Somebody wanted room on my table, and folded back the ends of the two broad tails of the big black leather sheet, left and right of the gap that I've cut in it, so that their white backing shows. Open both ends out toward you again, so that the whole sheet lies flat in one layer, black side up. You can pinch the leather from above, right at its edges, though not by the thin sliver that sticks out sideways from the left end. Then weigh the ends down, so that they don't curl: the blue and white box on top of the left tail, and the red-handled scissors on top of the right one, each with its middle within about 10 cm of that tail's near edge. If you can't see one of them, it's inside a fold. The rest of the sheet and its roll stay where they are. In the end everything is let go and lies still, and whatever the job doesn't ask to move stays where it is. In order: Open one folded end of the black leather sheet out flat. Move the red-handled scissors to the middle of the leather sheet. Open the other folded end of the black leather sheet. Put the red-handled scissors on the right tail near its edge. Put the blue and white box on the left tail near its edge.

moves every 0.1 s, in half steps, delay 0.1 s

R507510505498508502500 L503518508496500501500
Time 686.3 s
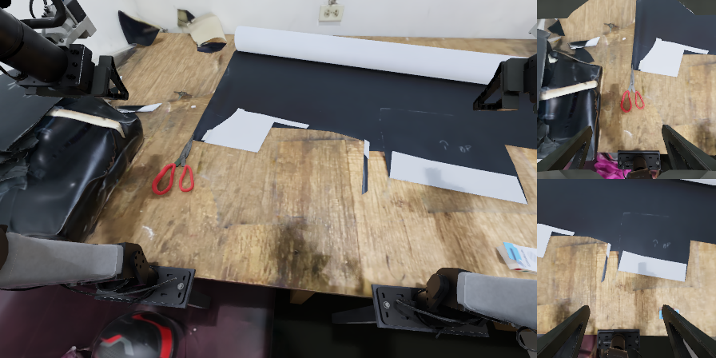C557 R601561323506584553599500489092 L421562336503587549600502491092

R512520510497516505500 L504536513490500500500
R521540517493530509500 L509564527484500501500
R530554521492542512500 L510582537480500501500
R537566524488554514500 L513604542474500502484
R543570527489562516500 L514616544470498503484
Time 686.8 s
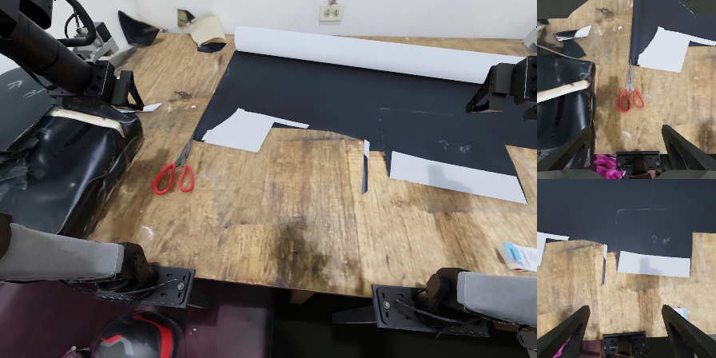C557 R604569327509587549597504474092 L423576342505592538599500489084

R548574528489566516500 L514622546468498503478
R549576526487570518500 L514624546468496503485
R551574524487572518478 L514622546468498505486
R553574523489572516478 L516622546468498505493
R553574523489572516466 L513612542472498505500
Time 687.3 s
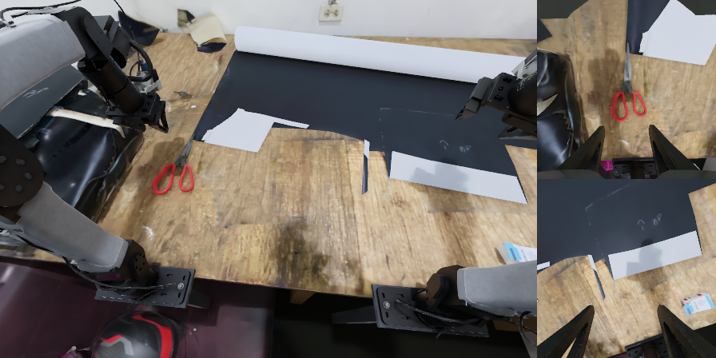C557 R611582333515592537581510443076 L426600351504599517599498488058

R553576523489572516477 L511600541476498504500
R551576526489574516476 L509574539483498505500
R551574526488572514486 L509552541490498504500
R551568528490572514492 L506520537
R556560533494572511500 L503500530505498503500
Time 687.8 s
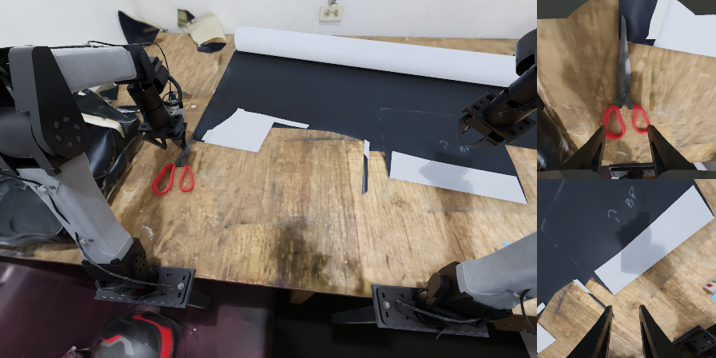C557 R619600338516597519550509414035 L428620356502600496599497489056

R557554539495574509500 L502488524507500503500
R557554539495572509500 L502488522509500503500
R555556539493572509500 L501490518507500503500
R557558537493572509500 L501492518507500503500
R551554534493568509500 L501492516
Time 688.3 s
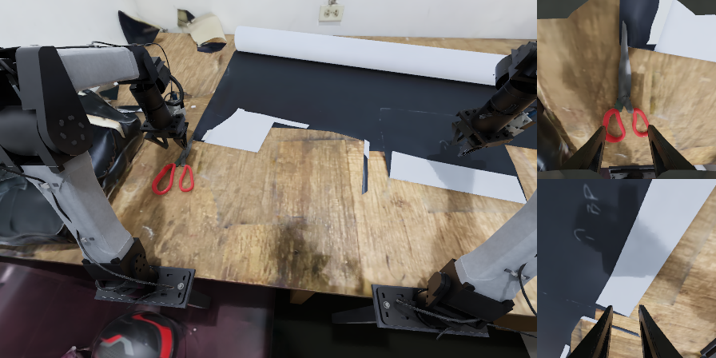C557 R627615345512599505510504401034 L428620357502600497599498489056

R546550529494564511500 L500496512
R537538524495554509500 L501498506
R530530523499544508500
R519514517501530504500
R514502512502520502500
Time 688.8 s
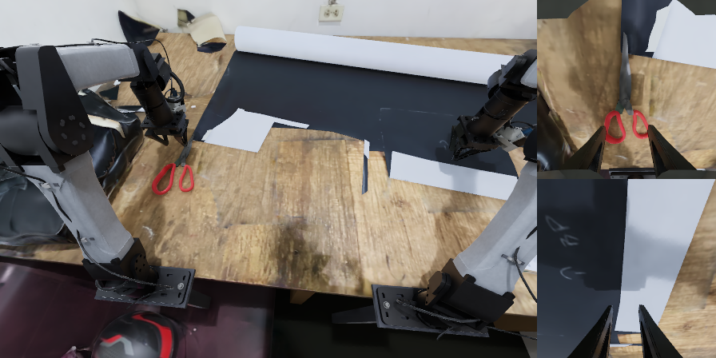C557 R634626349506600496476497403034 L429620359501600500599499489056

R509496507502512502500
R509496507502508502500
R509498505502506502500
R511498504502506500500
R509500503
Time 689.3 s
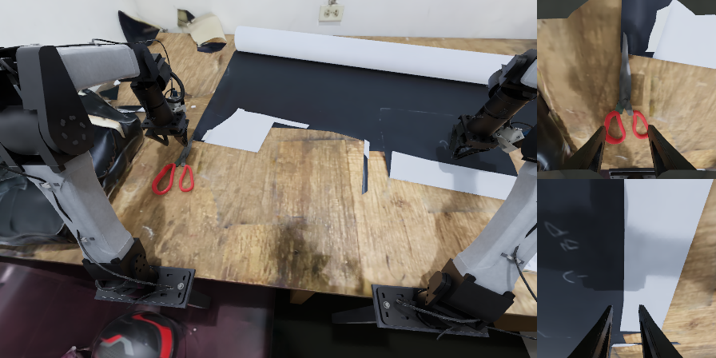C557 R634625350505600496472498404034 L429620359501600500599499489056

R506500501
hold
hold
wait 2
R500514500 L498516500
R500528498 L498530500
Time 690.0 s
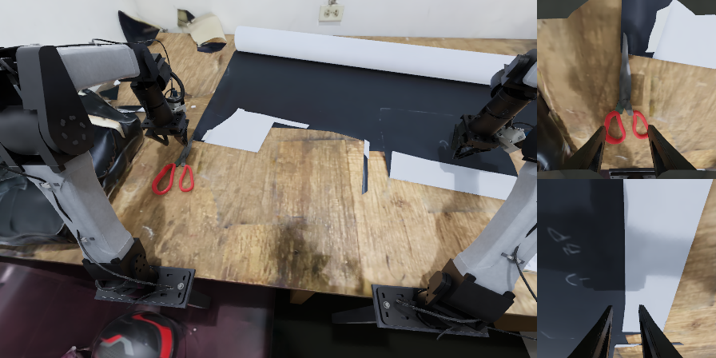C557 R635625350505600496471498404034 L429620360501600501599499489056

R497544492 L497552494
R493554485 L497566480490498500500
R491552481494500503500 L495566472488498500500
R493546483494500503500 L495556472490498500500
R493538485494500503500 L496546476492498499500
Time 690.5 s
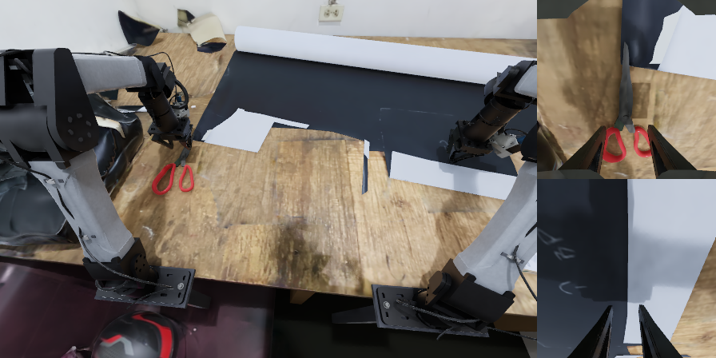C557 R635632351506600498471500404034 L429628362501600503599499489056

R493534485 L496540476492498499500
R491530485 L496536474490498500500
R491528485 L496534474490498500500
R492528487 L496532476492498499500
R492528487 L496534476492498499500
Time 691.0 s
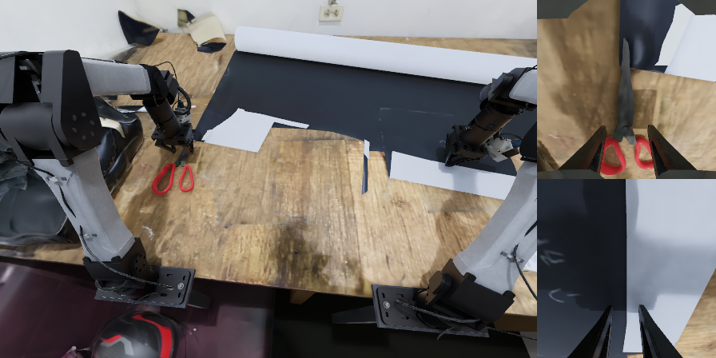C557 R635635350506600498471500404034 L429633362501600503599499489056

R491524485 L496532474492498499500
R491520485 L496530474492498499500
R492516487 L496526474490498500500
R492516487 L496520474490498500500
R492516487 L496518476492500499500
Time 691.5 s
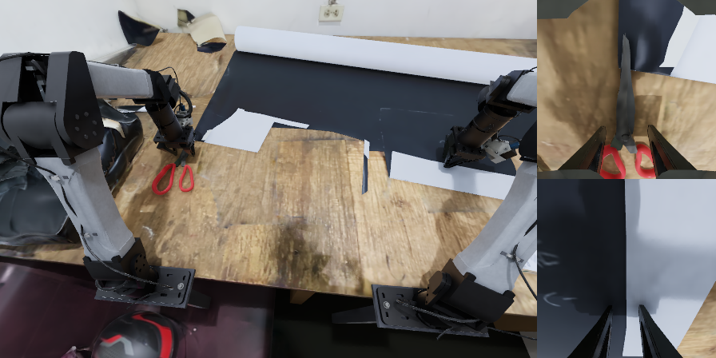C557 R635636350506600497471499404034 L429635362501600502599499490056

R494512489 L496514476492500499500
R494512489 L496514476492500499500
R494512489 L496514476494500499500
R494512489 L497512480494500499500
R494512489 L498506488
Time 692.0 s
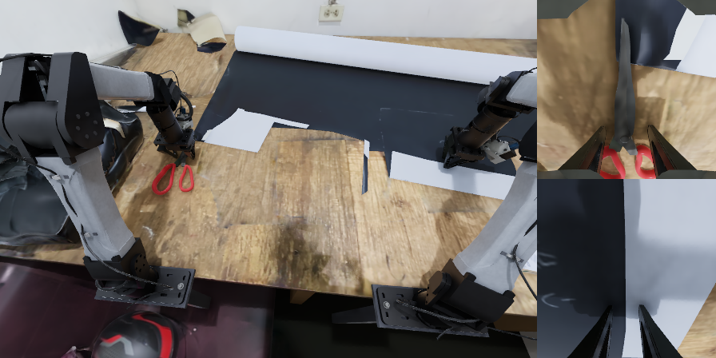C557 R635636350506600497471499404034 L429637360501600501599499490056

R494512489 L500504490
R494512489496500503466 L500504490498500500460
R494512489496500503466 L500504490498500500460
R495514493498500500487 L502504489498500498464
R492514489496500501492 L500504490498500498466
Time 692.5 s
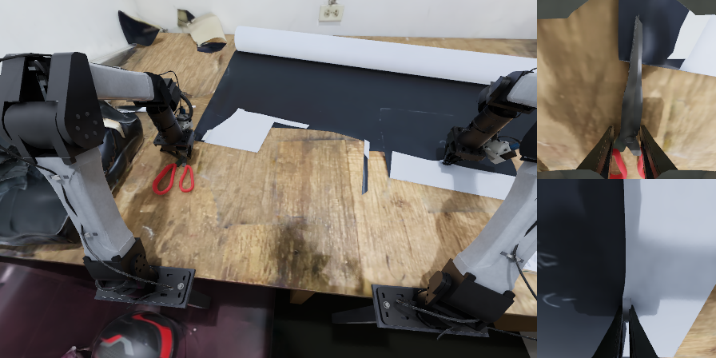C557 R635636350506600498470500405009 L428637360500600501599500490035

R492512489494500501492 L500504490498500498466
R494512489494498503492 L500504490498500498466
R494512489 L502504489
R494512489 L502504489
R494512489 L502504489
R494512489 L502504489
R494512489 L502504489
R494512489 L500504490
R494512489 L500504490
R494512489 L502504489
R494498489500498500492 L504488489
R494484491506498499492 L504472489
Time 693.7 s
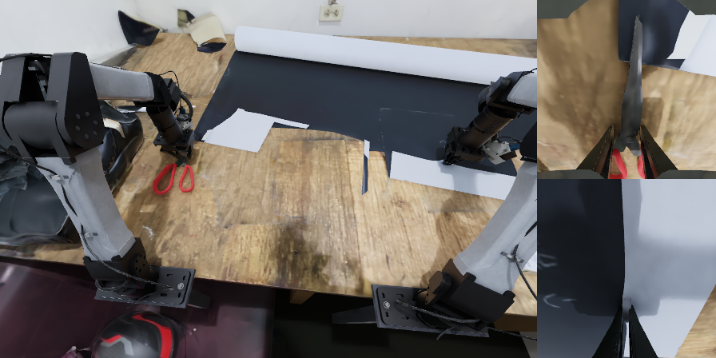C557 R635636350506600498469500405009 L428637360500600501599500490035

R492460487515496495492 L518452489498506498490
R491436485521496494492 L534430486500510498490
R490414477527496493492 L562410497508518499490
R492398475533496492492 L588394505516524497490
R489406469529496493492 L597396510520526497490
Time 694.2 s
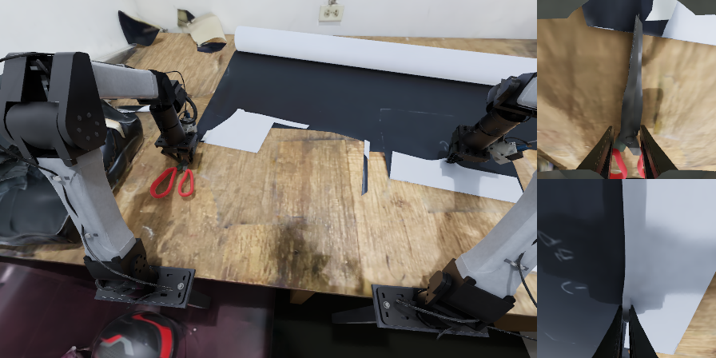C557 R635629348510599513469516406009 L436631355499600493598499481005

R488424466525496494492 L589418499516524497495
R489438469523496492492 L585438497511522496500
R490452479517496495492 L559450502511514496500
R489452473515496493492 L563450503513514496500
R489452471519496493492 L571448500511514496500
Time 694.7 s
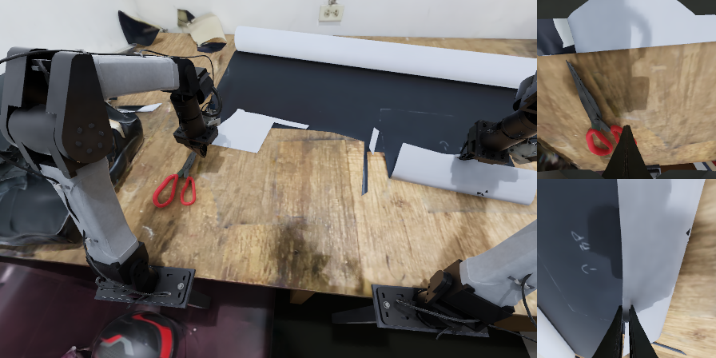C557 R633620342512596525470528409009 L450625352499600494594499466000

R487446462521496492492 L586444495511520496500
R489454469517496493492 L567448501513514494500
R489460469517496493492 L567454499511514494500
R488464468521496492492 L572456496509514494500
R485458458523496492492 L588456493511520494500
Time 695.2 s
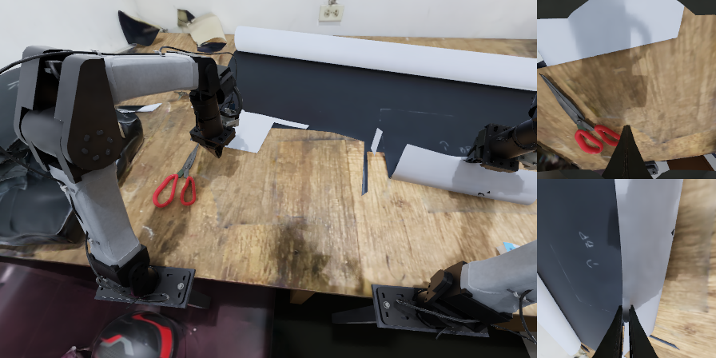C557 R631616335515593534470537412009 L463621349498600496589500455000

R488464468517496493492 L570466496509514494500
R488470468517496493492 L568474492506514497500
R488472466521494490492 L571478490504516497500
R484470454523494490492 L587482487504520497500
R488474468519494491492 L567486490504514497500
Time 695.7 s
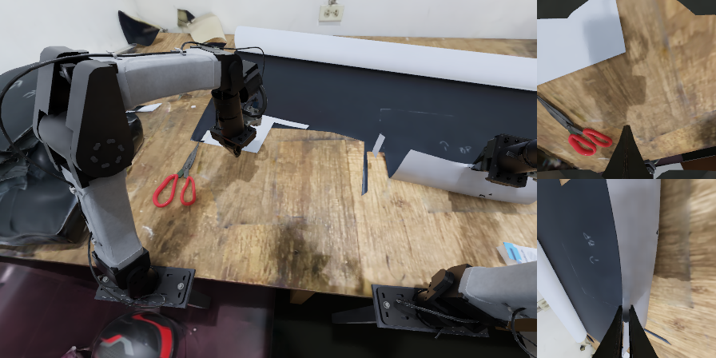C557 R628613325517588544470548417009 L480618345499600499581500442000

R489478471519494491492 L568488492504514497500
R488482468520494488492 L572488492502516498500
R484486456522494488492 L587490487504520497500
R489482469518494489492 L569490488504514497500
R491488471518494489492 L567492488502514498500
